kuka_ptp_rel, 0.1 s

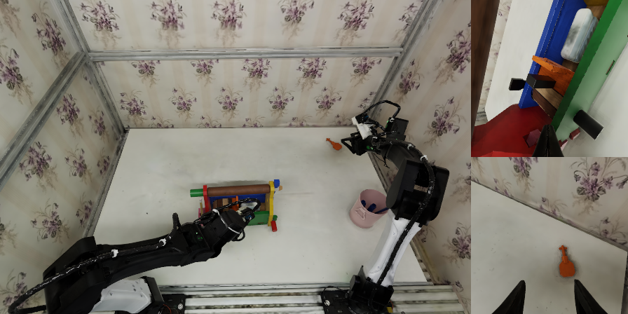R joints -23 125 95 -14 -41 -35, 557 -412 134, 76 41 -51, 50 -87 5, 50. L joints -60 72 37 -16 -38 23, 241 97 111, 78 -11 -62, -61 -41 -68, 0. Camera -149 59 875, 64 -2 -77, -2 -100 0

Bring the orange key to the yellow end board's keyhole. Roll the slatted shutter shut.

R: PTP_REL {A1 -0.82, A2 2.79, A3 2.84, A4 -0.36, A5 -0.82, A6 -1.06}
L: PTP_REL {A1 0.04, A2 -0.12, A3 -0.11, A4 0.00, A5 0.02, A6 -0.10}
